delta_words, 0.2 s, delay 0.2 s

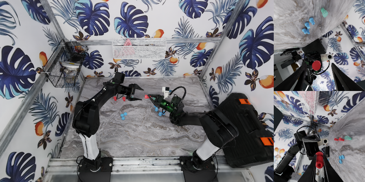R 75 665 494, -82 -2 58, 15 96 25, 16. L 15 668 513, 89 45 5, 20 -49 84, 65. Camera 881, -1 77 63, 100 2 0

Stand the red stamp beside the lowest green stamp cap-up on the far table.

R left 16 up 16 away 10 cw 3 tipleft 6 close 7 L up 8 near 3 tipright 1 open 1
